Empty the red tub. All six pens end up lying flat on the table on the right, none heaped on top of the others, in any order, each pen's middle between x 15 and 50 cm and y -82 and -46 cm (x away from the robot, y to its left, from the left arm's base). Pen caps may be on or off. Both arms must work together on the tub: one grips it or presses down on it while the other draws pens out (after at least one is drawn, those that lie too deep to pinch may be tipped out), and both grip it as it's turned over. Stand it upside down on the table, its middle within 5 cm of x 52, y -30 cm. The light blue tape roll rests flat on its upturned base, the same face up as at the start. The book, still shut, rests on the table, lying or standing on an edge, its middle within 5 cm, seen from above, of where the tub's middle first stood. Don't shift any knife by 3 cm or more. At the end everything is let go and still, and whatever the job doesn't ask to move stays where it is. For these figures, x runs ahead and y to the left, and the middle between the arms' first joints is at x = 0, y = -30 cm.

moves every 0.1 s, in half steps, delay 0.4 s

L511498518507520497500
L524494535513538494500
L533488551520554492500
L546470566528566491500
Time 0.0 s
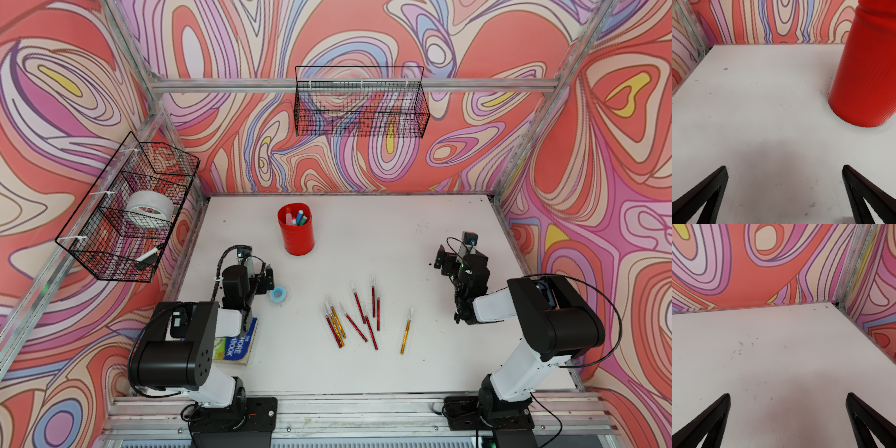C550 R595696389519529594598496481093 L437704376495547588600500506093

L555454572536574491500
L560450569538576491500
L561456561536578491500
L561460555536578491500
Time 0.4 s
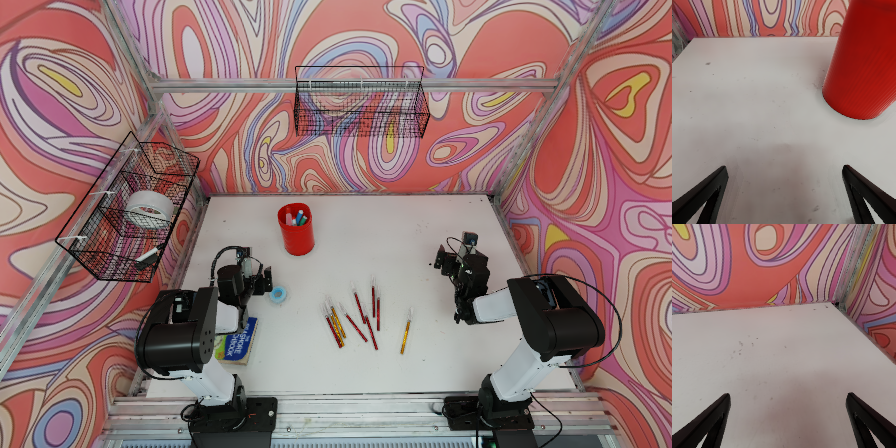C550 R595696389519529594598496481093 L438708379508547588600496494093

L556468546534578490500
L552478535533578490500
L546496517531576490500
L540508502531574490500
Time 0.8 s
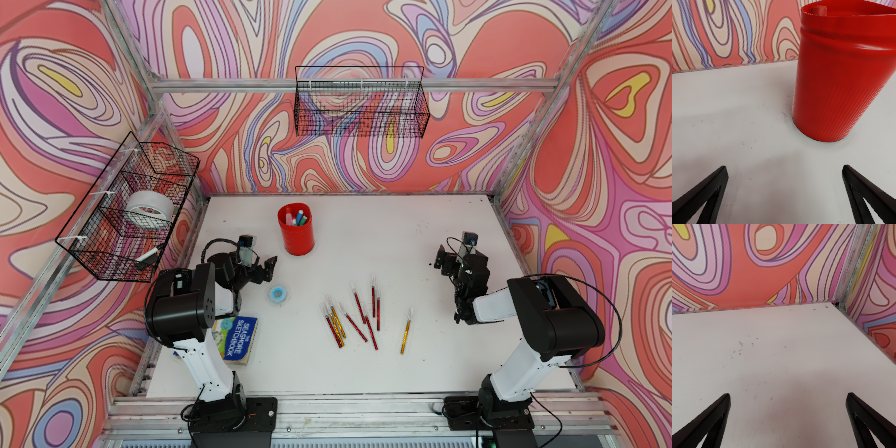C550 R595696389519529594598496481093 L443705390538535586592492462093

L536510493524554492500
L534502492517536497500
L526490493515522499500
L515486499512514500500
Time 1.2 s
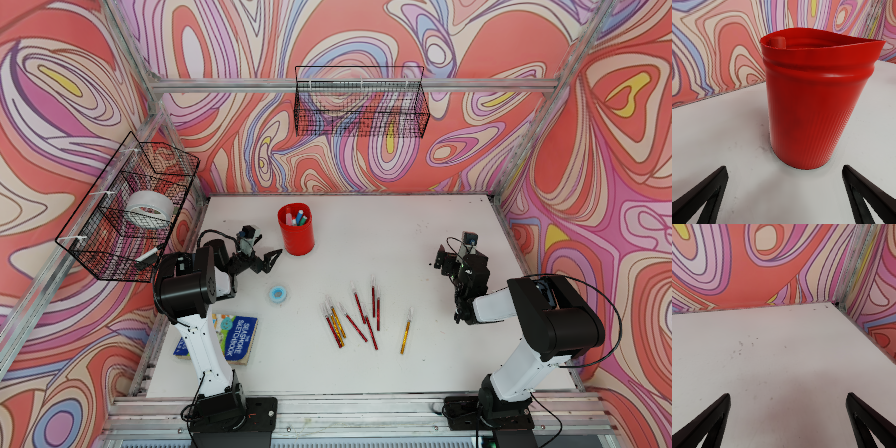C550 R595696389519529594598496481093 L449704399567521571574493433093

L513492498510510502500
L511496498506508501500
L510498500506508501500
L510498500506508501500
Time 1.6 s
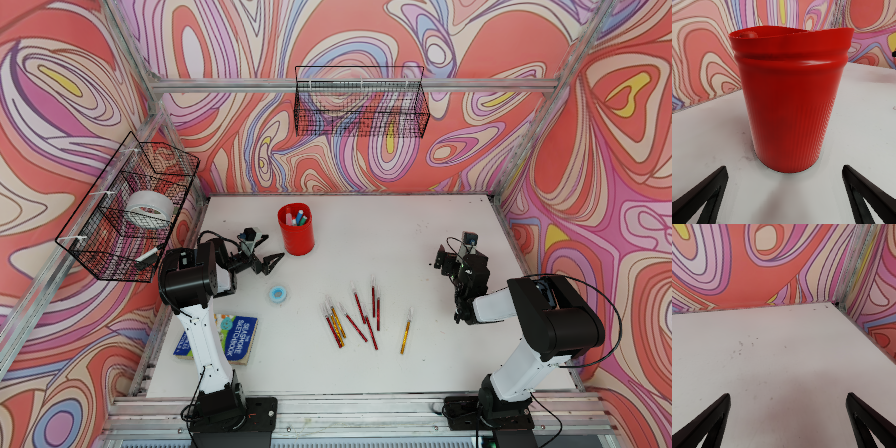C550 R595696389519529594598496481093 L451706398577515562563495422093

L508498500504506501500
L506502499
L502504498
hold
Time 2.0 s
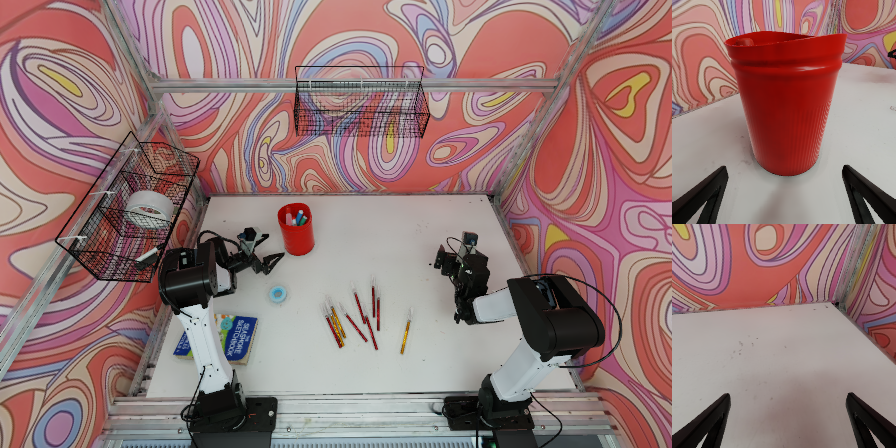C550 R595696389519529594598496481093 L452705398579514560561497421093

hold
hold
hold
L511504508
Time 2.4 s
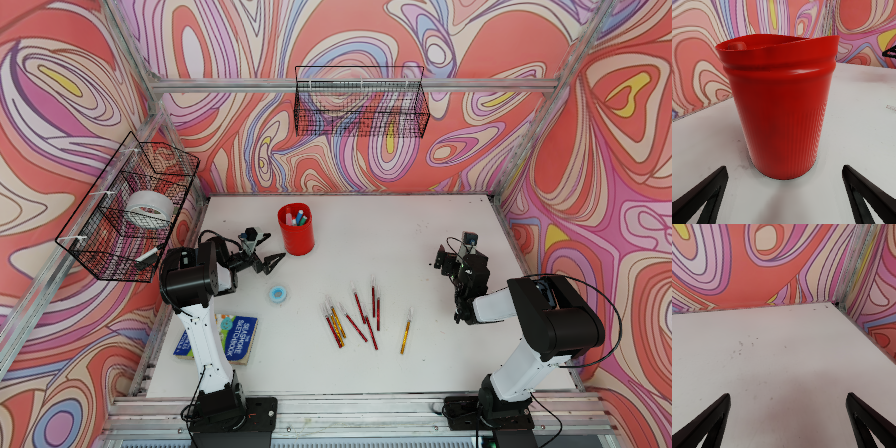C550 R595696389519529594598496481093 L453705398580513559559498420093

L521510516
L530514524
L531516529
L529516530498494500500
L524514531498492500500
L524514533498492500500
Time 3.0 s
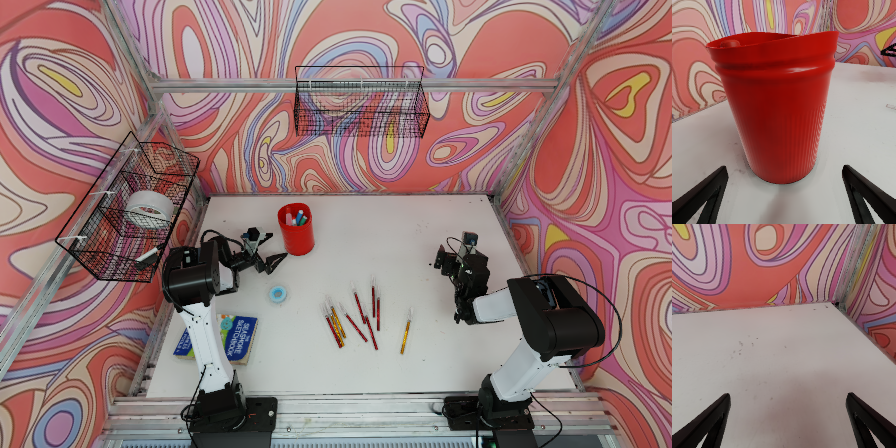C550 R595696389519529594598496481093 L455706399581513557558499418093

L524514533498492500500
L526510532496500497500
L531508529494508497500
L540506526494520499500
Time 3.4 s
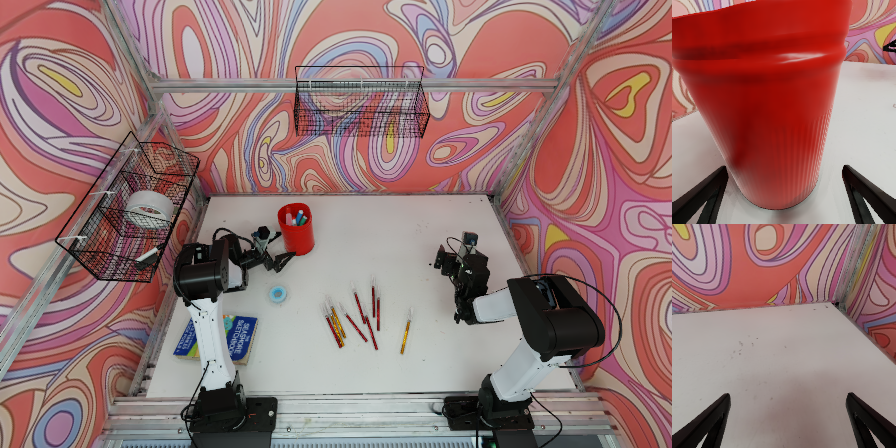C550 R595696389519529594598496481093 L461708402582513556556500417093

L549506518492530498500
L564508506490540498500
L574512496490548500500
L582514486490554500500
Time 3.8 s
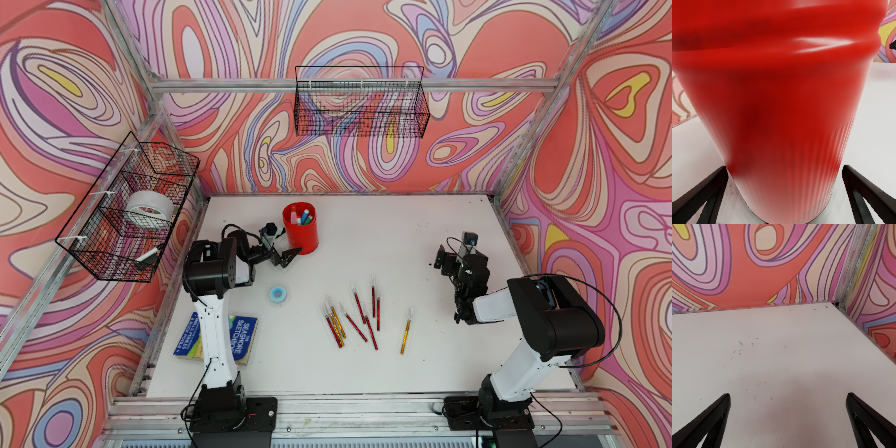C550 R595696389519529594598496481093 L466709408583512554554502416093

L584516478488556500500
L600518467486552499500
L616522460484546499500
L631524454482542500500
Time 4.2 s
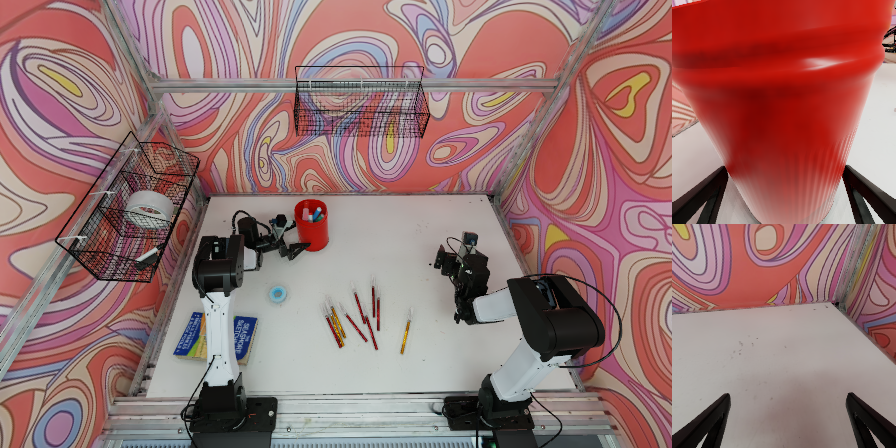C550 R595696389519529594598496481093 L476708412592512538537503407093

L637524456482540500500
L634522459484532501500
L628522462483526503500
L623520465483516503500
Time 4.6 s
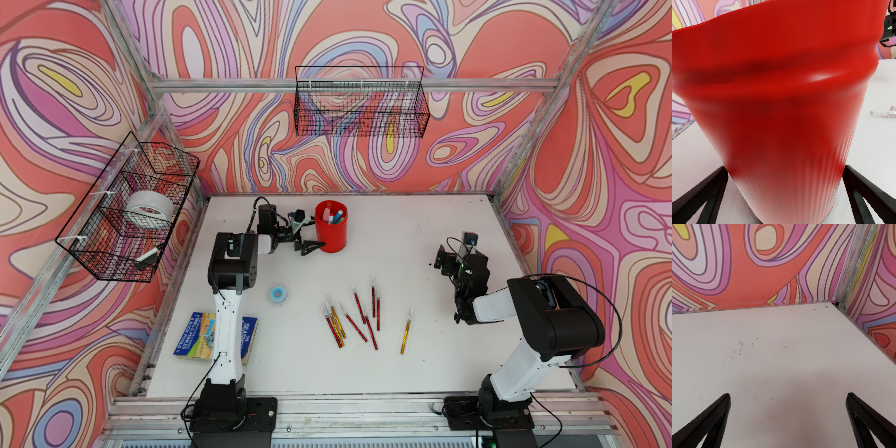C550 R595696389519529594598496481093 L492707412598513513513506401093

L623518473483506503500
L610518479483498505500
L602516488487494504500
R481478492484490499483 L580510499489490504500
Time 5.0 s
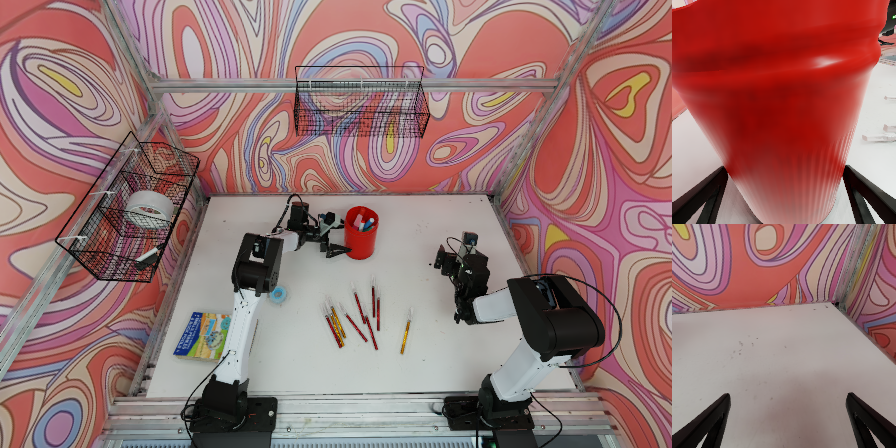C550 R595696389519529594598496481093 L516708406599512494493506400093

R464454487467480500483 L562504506491488502500
R448428484457470500474 L543504508491490502500
R438422484449466498483 L535506509493490503500
R437460469436464495474 L531506506493492503500
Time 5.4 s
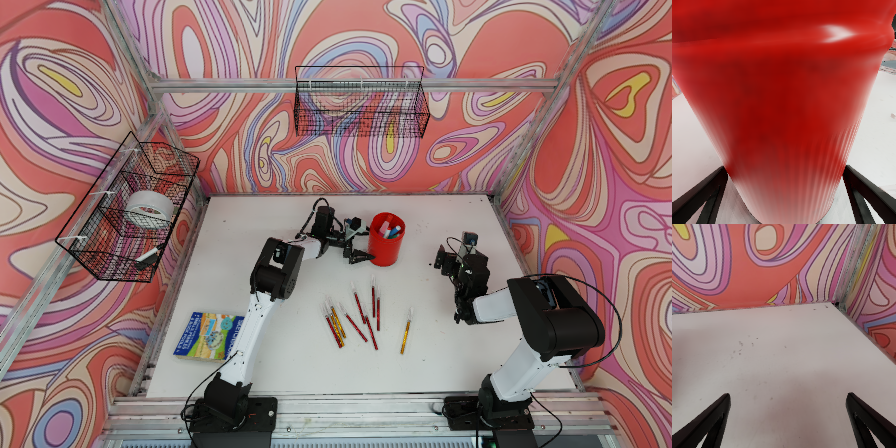C550 R595697388519530593598496481089 L535710400598512488487502401093

R436492455423462495482 L532506502493492503500
R434504450422462493477 L524506503495492503500
R434496452428464494486 L513506505495494503500
R428502463438468496493 L480500510495494503500
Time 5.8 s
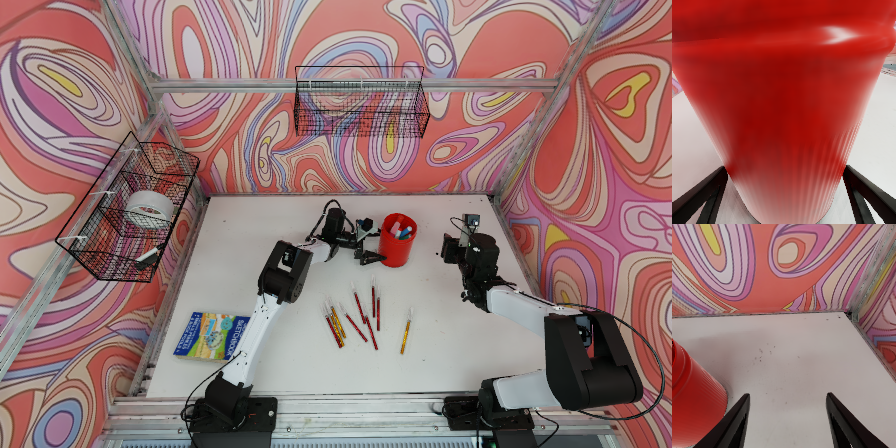C550 R588679389508539592600496494057 L543710400599512489489501401094

R427516469444474495500 L451492513495494503500
R425526475450478494500 L447458512493494503500
R425520485456480495500 L449414510496496501500
R428508494462482497500 L462354515
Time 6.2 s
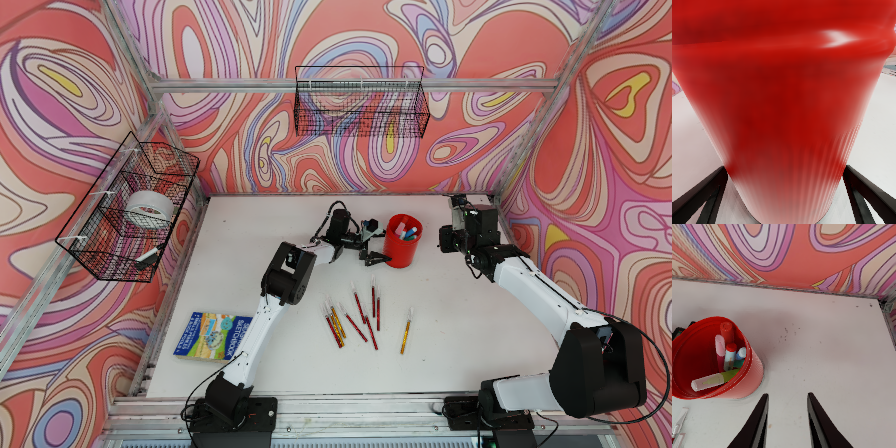C550 R578672388494563577599495512030 L546709399599512490489501401094

R429502500465484499500 L476320509507500497500
R453502493476490499500 L485324501505500497474
R478506486482496500500 L490342498500500500474
R498506481488500500500 L498374500498498502460
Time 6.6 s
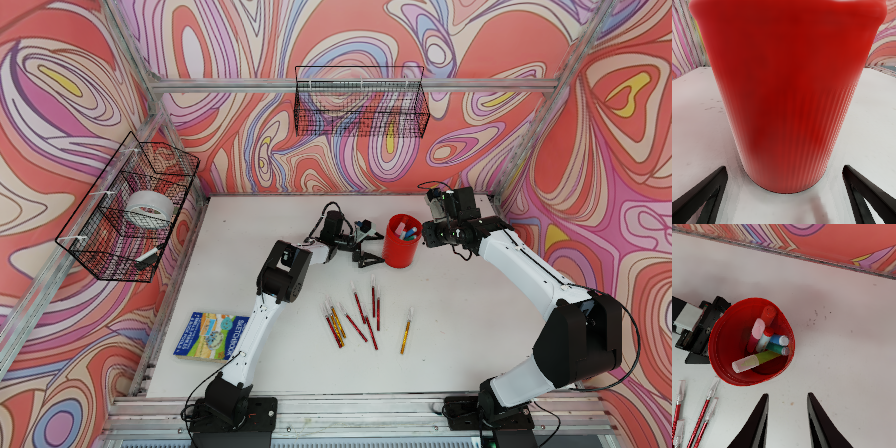C550 R565673388487579560597497526030 L540710400599514491492495400094

R500500490492502500500 L506394499496498501471
R499496496 L517422495496498501460
R498494500 L527442495496498501473
R498494500 L524454492496498501486
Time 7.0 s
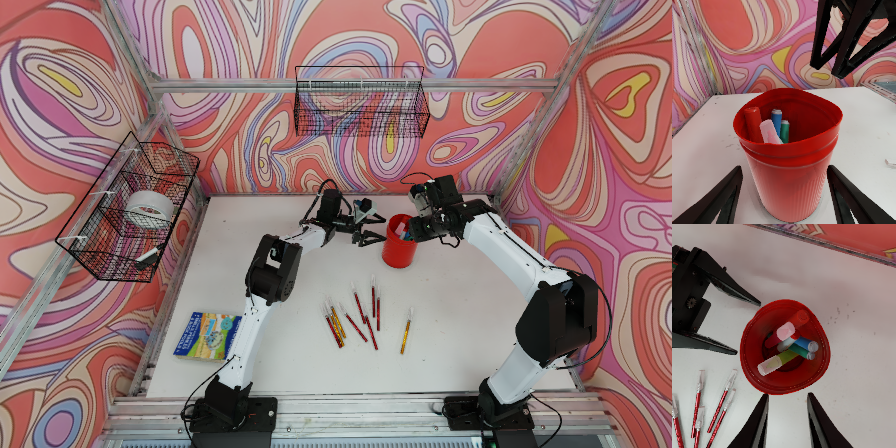C550 R558674388484585550595499532030 L539687401599513491491500400062

L515464497495496503500
L502476502495494503500
L495478507495492503500
L495476507498494502500
